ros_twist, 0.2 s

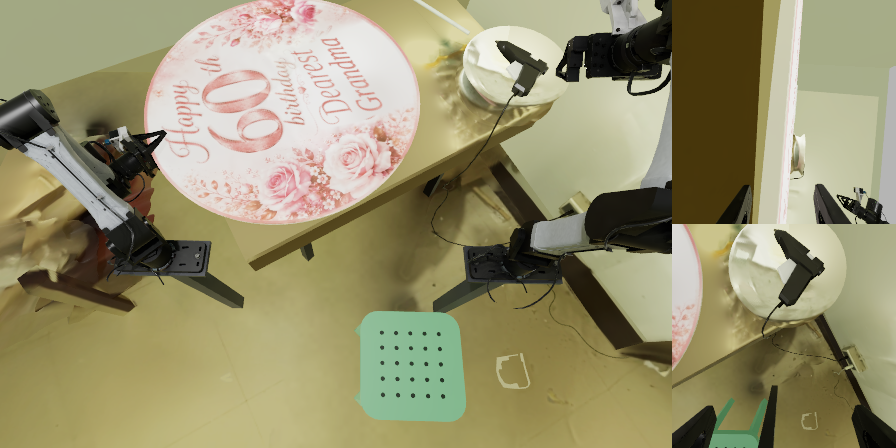R 275 -442 314, 48 0 -88, 3 -100 2, 95. L 316 456 6, 77 -63 -11, 11 -5 99, 43. Camera -224 -14 839, 35 2 -94, 2 -100 -1

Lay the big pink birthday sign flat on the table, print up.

right_twist: {linear: {x: 0.000, y: 0.000, z: 0.000}, angular: {x: 0.00, y: 0.00, z: 0.00}}
right_gripper: {position: 0.095}
left_twist: {linear: {x: -0.025, y: 0.031, z: -0.001}, angular: {x: 0.00, y: -0.01, z: 0.10}}
left_gripper: {position: 0.044}
